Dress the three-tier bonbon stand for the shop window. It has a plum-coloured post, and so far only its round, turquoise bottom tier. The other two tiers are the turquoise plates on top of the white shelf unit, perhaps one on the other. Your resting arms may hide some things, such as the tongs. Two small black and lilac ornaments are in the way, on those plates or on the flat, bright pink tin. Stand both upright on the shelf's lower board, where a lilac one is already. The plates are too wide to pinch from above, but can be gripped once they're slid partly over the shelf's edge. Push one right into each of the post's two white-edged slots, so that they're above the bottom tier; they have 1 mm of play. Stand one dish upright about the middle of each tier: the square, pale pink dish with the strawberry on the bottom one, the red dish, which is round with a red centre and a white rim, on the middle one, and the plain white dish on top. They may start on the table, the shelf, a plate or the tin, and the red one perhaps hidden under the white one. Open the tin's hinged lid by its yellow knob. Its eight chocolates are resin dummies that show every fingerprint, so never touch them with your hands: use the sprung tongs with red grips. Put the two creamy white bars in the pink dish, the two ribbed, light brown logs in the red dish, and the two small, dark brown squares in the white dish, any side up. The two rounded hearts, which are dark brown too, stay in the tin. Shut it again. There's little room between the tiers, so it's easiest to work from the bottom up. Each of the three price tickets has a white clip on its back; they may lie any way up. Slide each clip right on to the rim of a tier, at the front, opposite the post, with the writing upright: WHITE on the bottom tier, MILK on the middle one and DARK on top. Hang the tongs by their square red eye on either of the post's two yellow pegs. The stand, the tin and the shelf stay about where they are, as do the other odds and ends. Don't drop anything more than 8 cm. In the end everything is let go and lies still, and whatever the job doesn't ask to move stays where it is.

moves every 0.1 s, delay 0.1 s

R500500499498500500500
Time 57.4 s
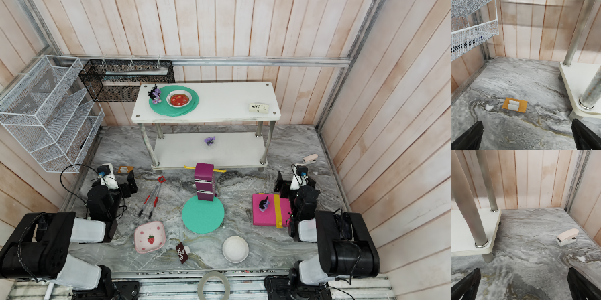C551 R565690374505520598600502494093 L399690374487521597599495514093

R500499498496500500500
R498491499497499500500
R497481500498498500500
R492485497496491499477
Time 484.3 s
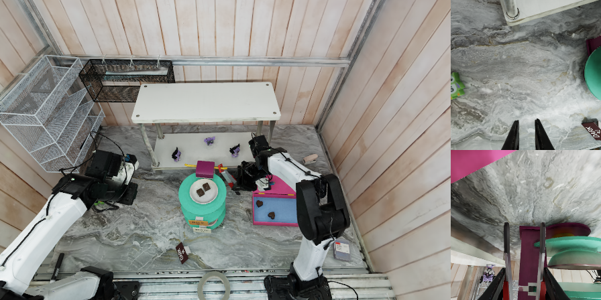C551 R509698366443582508493504400039 L423677346510590543597501476016

R500501502
hold
hold
hold
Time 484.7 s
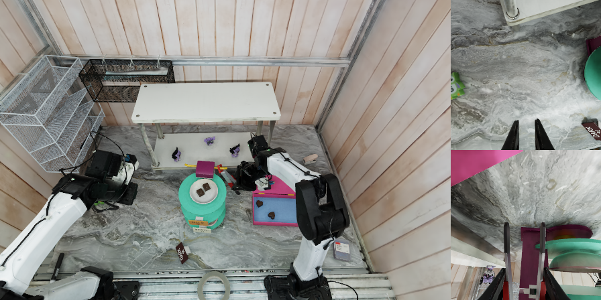C551 R509699366444582508493505400039 L423677346510590543597501476016

hold
R500499500501500501517
R500499500501500501517
R500500500500500500509
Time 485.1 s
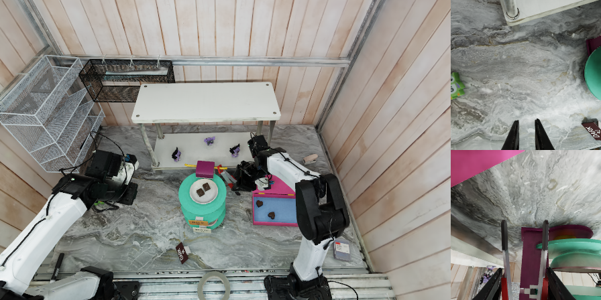C551 R509699367444582509493506400055 L423677346510590543597501476016

hold
hold
hold
R507500497500499500500
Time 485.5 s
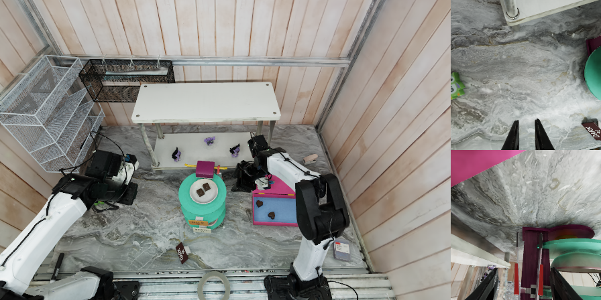C551 R509699367444582509493506400055 L423677346510590543597501476016

R514500496
R521501491499499500500
R527502486498499499500
R533499477496498494494
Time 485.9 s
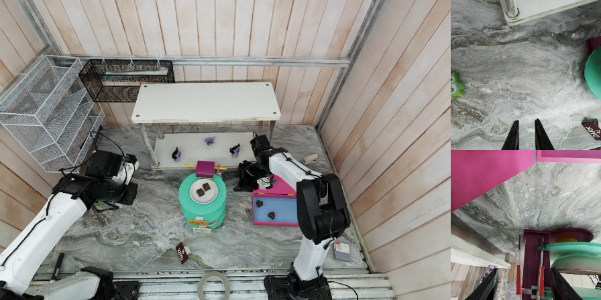C551 R513700367445583509493507400055 L423677346510590543597501476016

R537493472494497490494
R532491474495497489488
R536486478495497487488
R540481484496497485488
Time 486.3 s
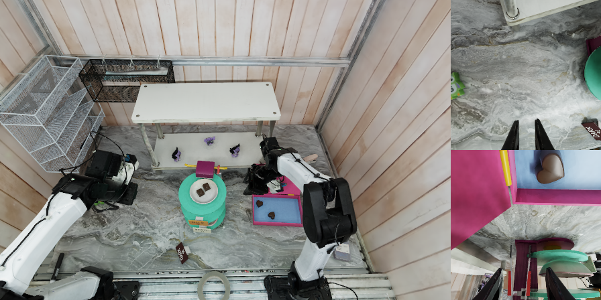C551 R522699361452587504496502400040 L423677346510590543597501476016

R545475488497497483490
R552468495499498482493
R556465499500499481500
R555467502500499481500
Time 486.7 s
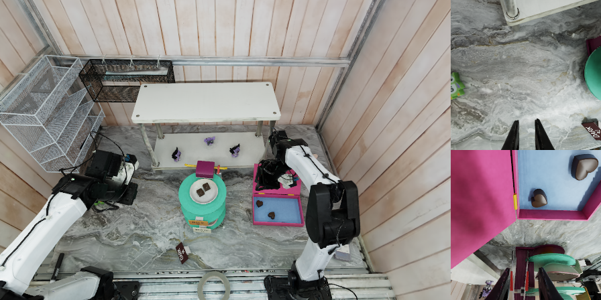C551 R535690363464593504496503400030 L423677346510590543597501476016

R552473503499499482500
R545482500496499484500
R543489503495500484500
R543493507495500484500
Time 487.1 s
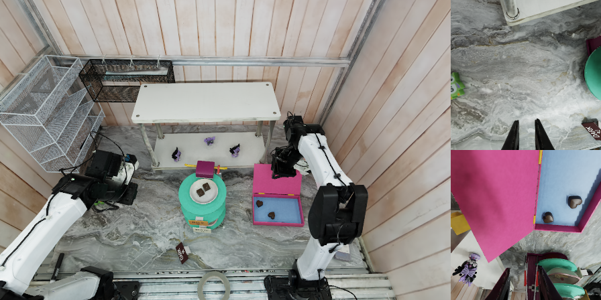C551 R548681368478597509496508400030 L423677346510590543597501476016

R541494509496500485500
R537497513497501487500
R531502512496501488500
R526505511496501490500
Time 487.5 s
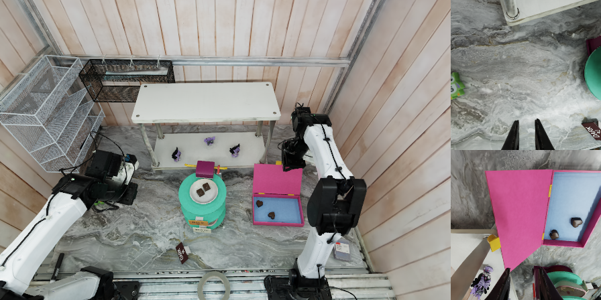C551 R558678375490599510496510401030 L423677346510590543597501476016

R522506509496501491500
R519504505497501493500
R516504504497501494500
R514505502497501495500
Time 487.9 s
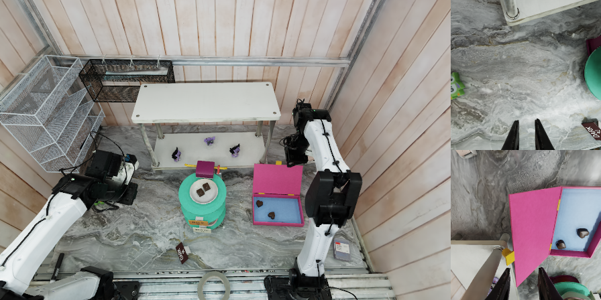C551 R562680379495599510496510401030 L423677346510590543597501476016

R512506503497501495500
R512507502496501496500
R511507503497501496500
R511506503497501496500
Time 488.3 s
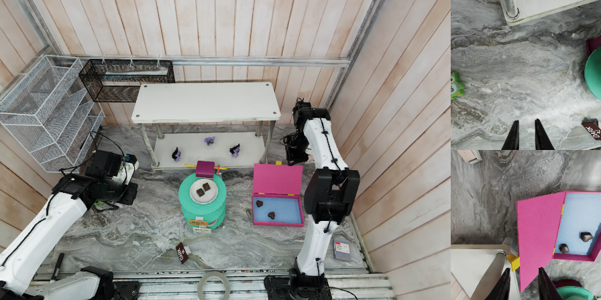C551 R563681382496600509495509401030 L423677346510590543597501476016

R511505501497501496500
R510504500497501496500
R509503497497501497500
R509503495497500497500
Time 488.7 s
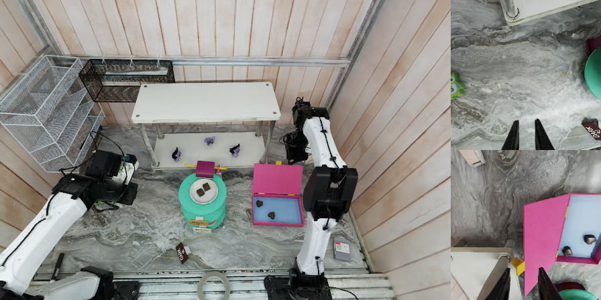C551 R563682383498600509495509401030 L423677346510590543597501476016

R508502495497500497500
R508503495497501497500
R507502496498501498500
R505502497
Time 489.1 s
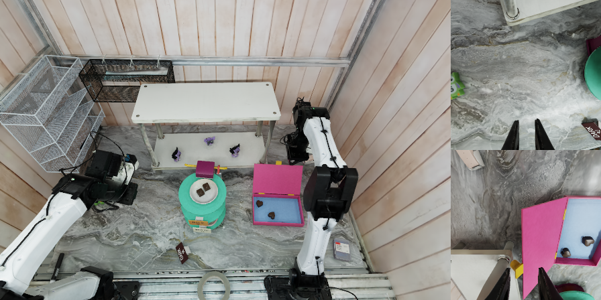C551 R565682382499600508495508400030 L423677346510590543597501476016

R502502498
R500502499
R499502499
R499502499
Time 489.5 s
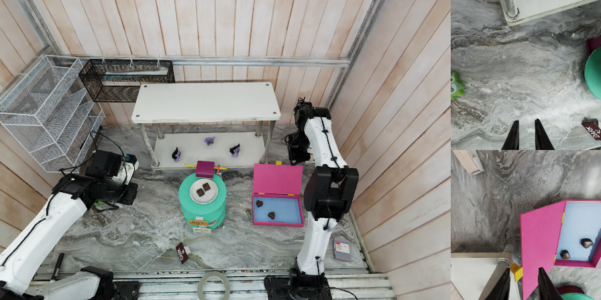C551 R566682382500600507495507400030 L423677346510590543597501476016

R499501499
R499502499
R499501499
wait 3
R499506502
R500511506
R500515507
R500517509
R500517508
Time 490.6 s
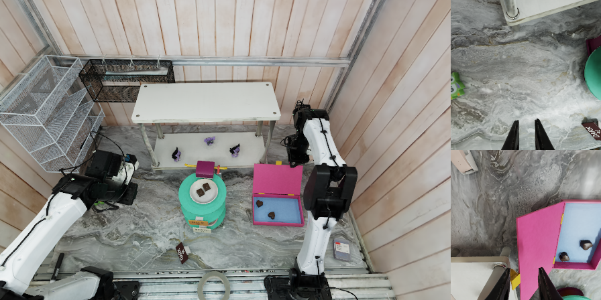C551 R566686382500600504495504400030 L423677346510590543597501476016

R500516509503499500500
R500515508503499500500
R500515506
R500509506
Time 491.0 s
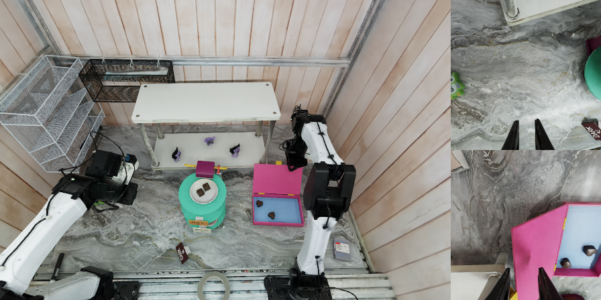C551 R566692381500600503496503400030 L423677346510590543597501476016

R500503507503500500500
R500492507508500500500
R500487505512500499500
R500483498515500499500
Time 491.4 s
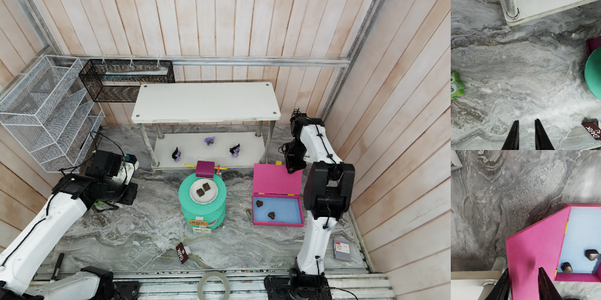C551 R566696381500600503496503400030 L423677346510590543597501476016

R500472495519500499500
R500467491522501499500
R500467490524500499500
R500471486526500499500
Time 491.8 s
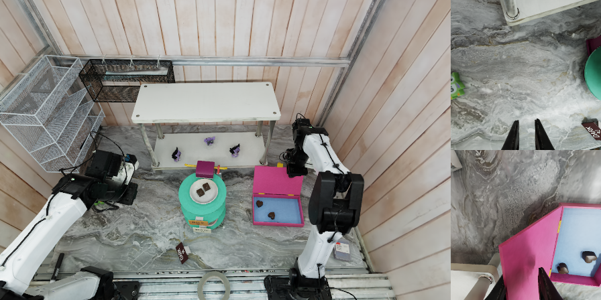C551 R565692374500599516496516401030 L423677346510590543597501476016

R500474484527500499500
R500479481527500499500
R500482480526500499500
R500488481526500499500
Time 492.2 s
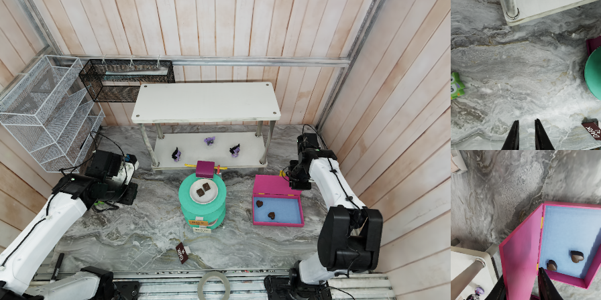C551 R565690361501594533496533406030 L423677346510590543597501476016

R499492481526500499500
R499497482526500499500
R499499483526499499500
R499503486525499499500
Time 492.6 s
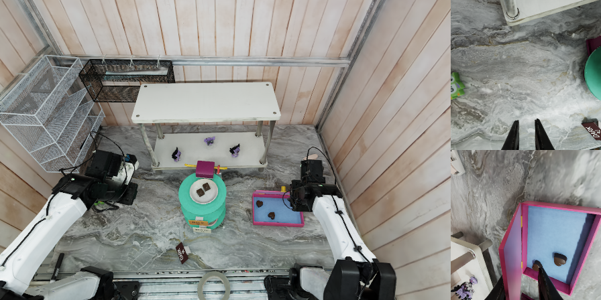C551 R564695348503588548496548413030 L423677346510590543597501476016

R499506488524499500500
R499499498520499500500
R499497503518499500500
R498496506517499500500
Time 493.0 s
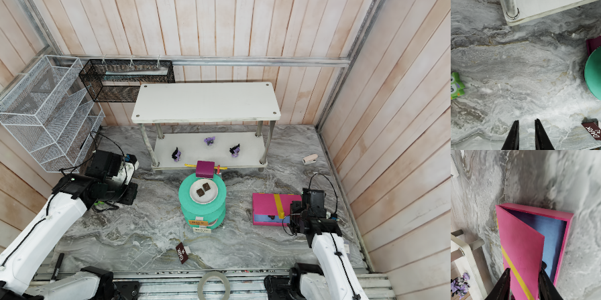C551 R564702339504581558496558419030 L423677346510590543597501476016

R498501504515499500500
R498500504513499501500
R499492510512499501500
R499490512511499501500
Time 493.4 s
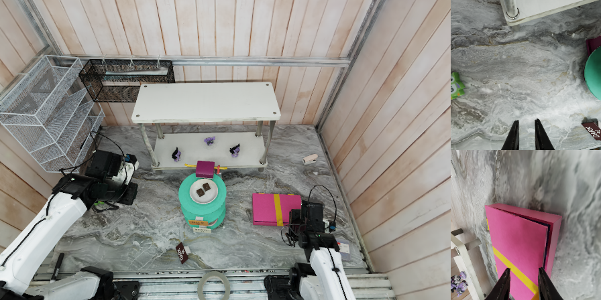C551 R564707336504578562496562422030 L423677346510590543597501476016

R498493511510498500500
R498495509510498500500
R498495509509498500500
R498492510509499500500
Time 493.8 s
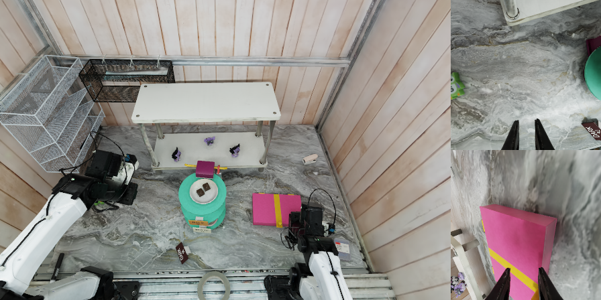C551 R564710335504578563496563422030 L423677346510590543597501476016

R499492511509499501500
R499493510509499501500
R499493509509499501500
R498490511509498500500
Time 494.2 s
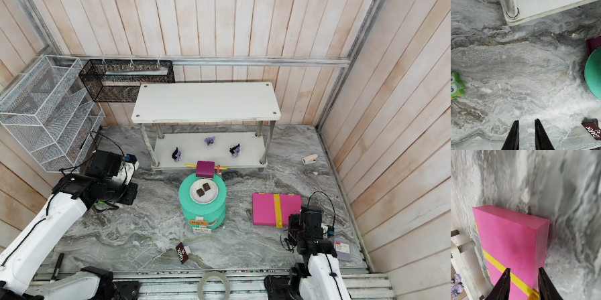C551 R564712334504578562496562422030 L423677346510590543597501476016

R498487513509498500500
R498486513509498500500
R499486513509499500500
R499487512508499500500
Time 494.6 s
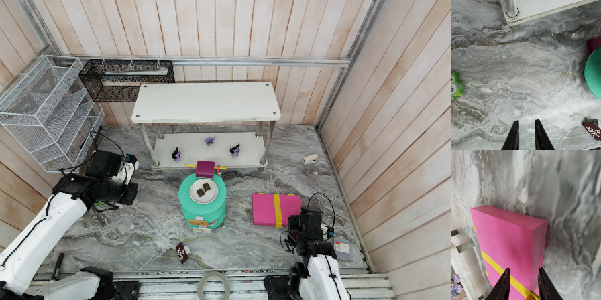C551 R564712334504578563496563422030 L423677346510590543597501476016

R499487512508499500500
R499488511507499501500
R499491508506499501500
R499494505504499501500
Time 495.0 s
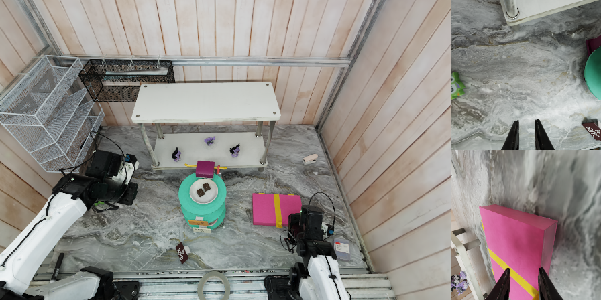C551 R564710336503574567496567426030 L423677346510590543597501476016

R499496503
hold
hold
hold
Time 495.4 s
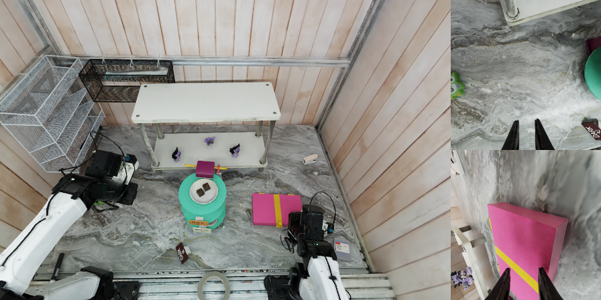C551 R563709337503572569496569428030 L423677346510590543597501476016

R500493496497500499540
R500486494496499499540
R498483491494493493529
R496484489494488488509
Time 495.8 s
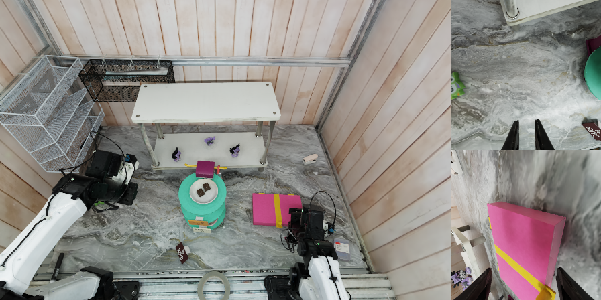C551 R563706337502573568498568427073 L423677346510590543597501476016

R492489485493483484505
R490491484493481483500
R489488485494481483500
R489485487495482483500
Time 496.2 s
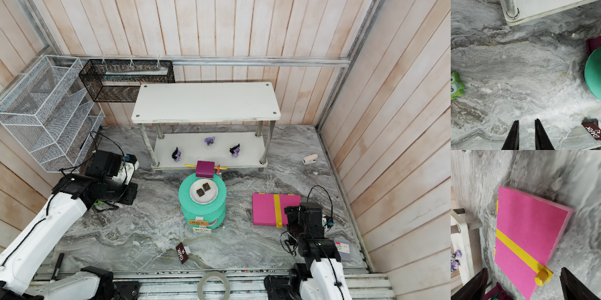C551 R559702334499576565522564426077 L423677346510590543597501476016

R488484487496482483500
R489485488497482483500
R489486488497483484500
R489486488498483484500
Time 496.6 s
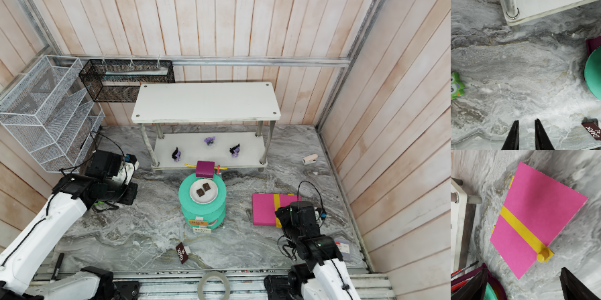C551 R552698331494577564547558433077 L423677346510590543597501476016

R488486488498482484500
R488486488498482484500
R488487488498482484500
R487488489498482484500
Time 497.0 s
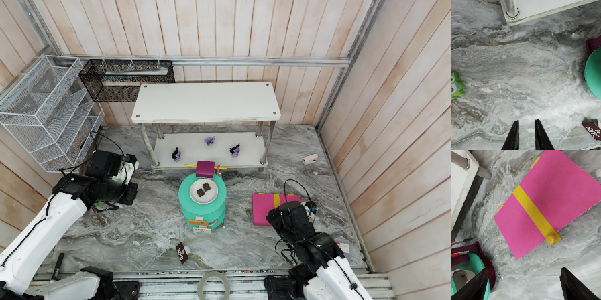C551 R544693328489578561568551447077 L423677346510590543597501476016

R487489489499482484500
R487489489499482484500
R486489489500482485500
R486488489500482485500
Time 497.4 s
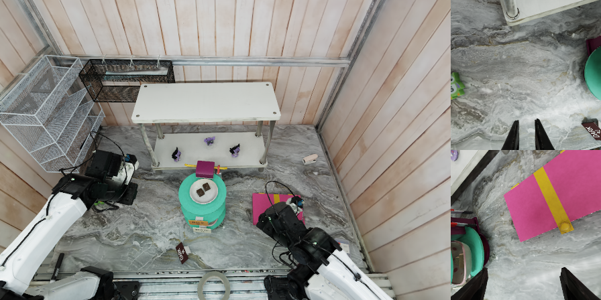C551 R536691325484580557584542465077 L423677346510590543597501476016

R485489489500482485500
R484489489500481484500
R484490489501481484500
R484490489501481485500
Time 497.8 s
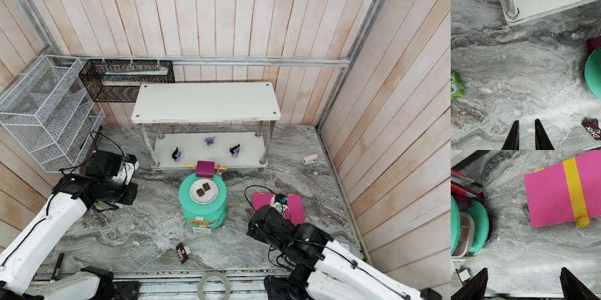C551 R528688320481583552594530486077 L423677346510590543597501476016

R484490489502480485500
R483490489502480485500
R482490489502479484500
R482491489502479484500
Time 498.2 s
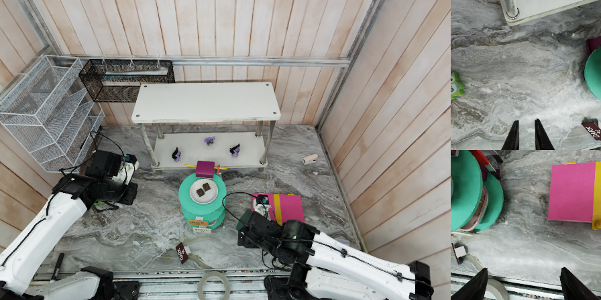C551 R519686316479586547598519510077 L423677346510590543597501476016

R482491489502479485500
R482492488502479485500
R482492488502479485500
R481493488502478484500
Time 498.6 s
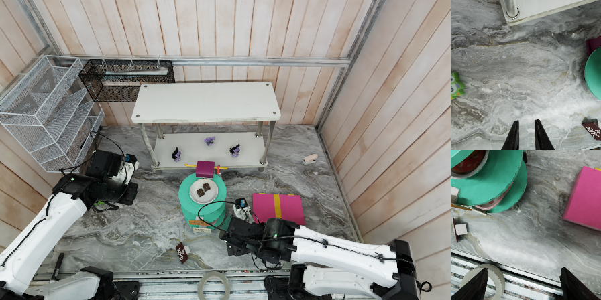C551 R510686311480589541594506533077 L423677346510590543597501476016

R481495489502478484500
R482496489502478484500
R482497488501477484500
R481498488501477484500
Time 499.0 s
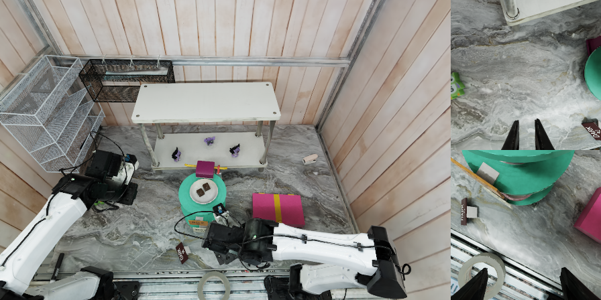C551 R502685308483591537584493554077 L423677346510590543597501476016

R481500488500477483500
R481502488499477483500
R482504488498477483500
R483505489497476482500
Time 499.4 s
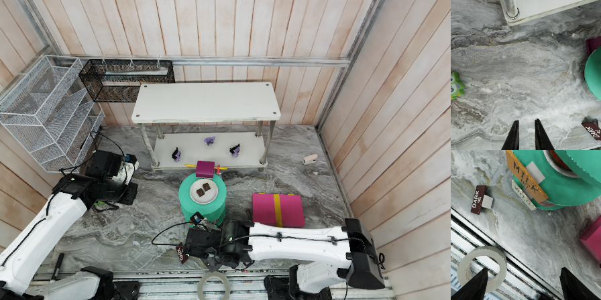C551 R493686305488593534568483571077 L423677346510590543597501476016

R483507489497476482500
R483508490497476482500
R485510491496477481500
R486510492496477481500
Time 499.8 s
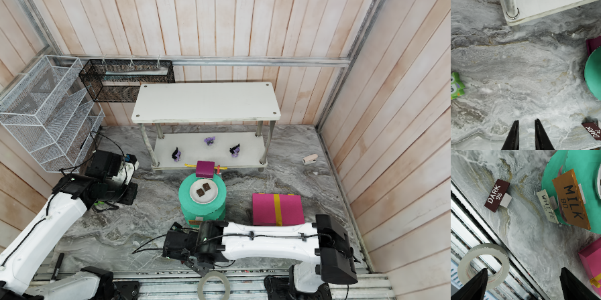C551 R484689303494596529547477585077 L423677346510590543597501476016

R487511493496477480500
R489512493495477480500
R490513494495477480500
R492514495495477479500
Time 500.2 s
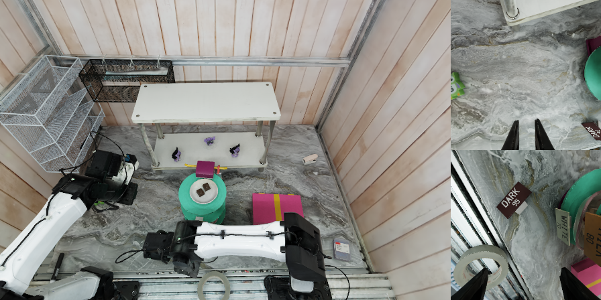C551 R476693302502597525524475594077 L423677346510590543597501476016

R493515496494476479500
R494515496494476478500
R496516498493477478500
R498516499493477478500
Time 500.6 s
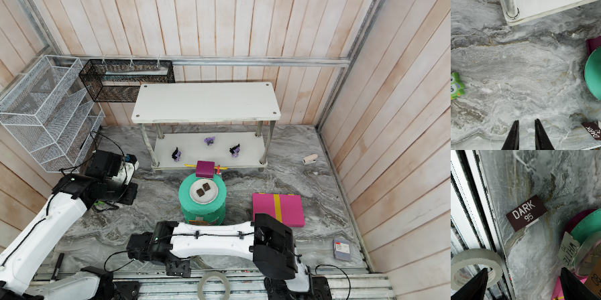C551 R468699302511597522499478598077 L423677346510590543597501476016

R500516501493477478500
R502516502492477477500
R504517504492477477500
R506517506491478477500
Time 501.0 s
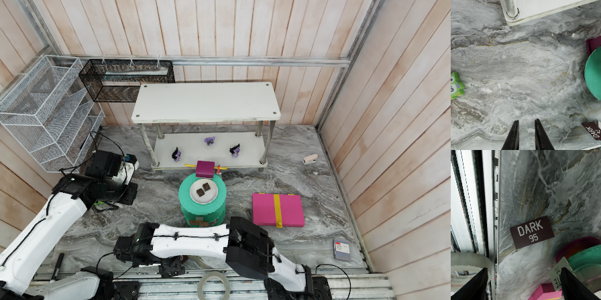C551 R462705303519596520474485595077 L423677346510590543597501476016

R513511504493484481500
R514509504494488483500
R514507502495490484500
R510508503495491485500
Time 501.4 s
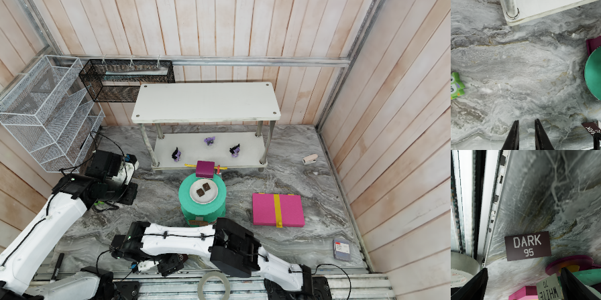C551 R461708306526595519459492591077 L423677346510590543597501476016

R512509502496493486500
R514508501497495487500
R513505501498497489500
R511505501498498490500
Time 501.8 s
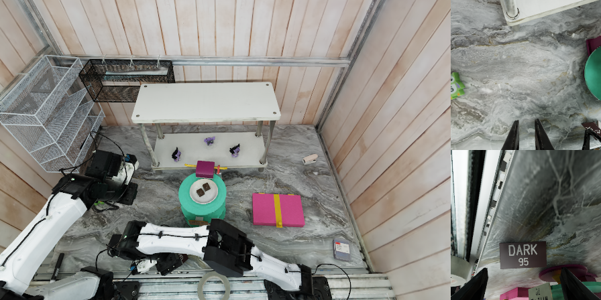C551 R459711307528594519453496588077 L423677346510590543597501476016

R510506502498499490500
R512506501499500490500
R514504500499500490500
R517502499499500490500
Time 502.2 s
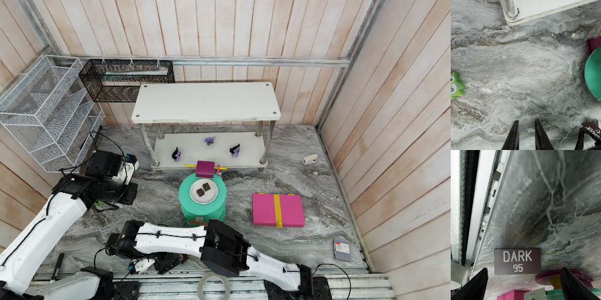C551 R457713307528594519453497588077 L423677346510590543597501476016

R516500499499500491500
R516501498499500491500
R516500499499501491500
R515501499499501492500
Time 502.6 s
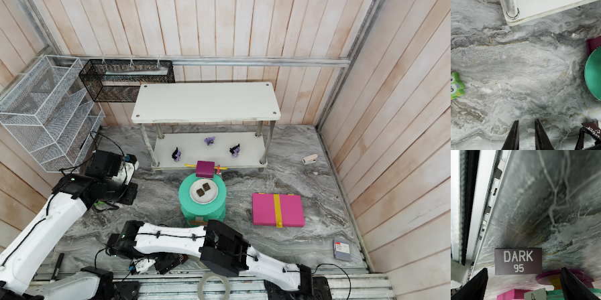C551 R458713307530594518452498588077 L423677346510590543597501476016

R512501499499501493500
R509499499500500495500
R505499499
R502498500
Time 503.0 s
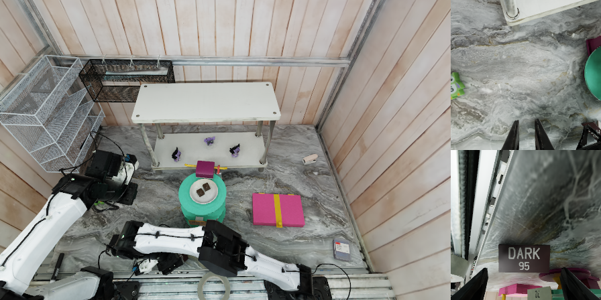C551 R461713307536592517453502588077 L423677346510590543597501476016

hold
hold
hold
hold
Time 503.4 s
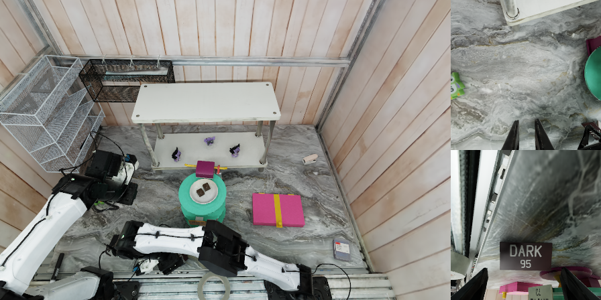C551 R462713307536591518452502588077 L423677346510590543597501476016

R499506502500501502500
R499510503
R499514503500501503500
R500513504500501503500
R501510504500501503500
R500506503500501504500
